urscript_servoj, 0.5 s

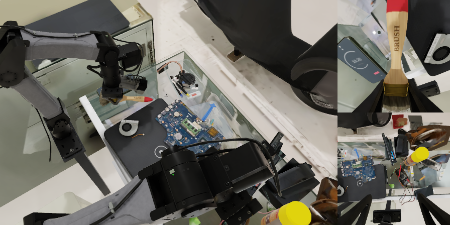R joints -14 75 100 -83 -5 -12, 274 -283 323, 51 -3 -86, -2 -100 2, 92. L joints -5 82 56 -66 0 27, 218 215 83, -5 1 -100, -53 -85 2, 43. Camera 78 -343 872, 29 43 -85, 84 -55 0
servoj([-0.2485, 1.3140, 1.7423, -1.4562, -0.0820, -0.2120]) # right
rq_move(0) # right
servoj([-0.0927, 1.4315, 0.9756, -1.1506, 0.0069, 0.4713]) # left
rq_move(136) # left

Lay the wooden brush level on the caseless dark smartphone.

servoj([0.1792, 1.4287, 0.9789, -1.1135, 0.0110, 0.3203]) # left
rq_move(166) # left
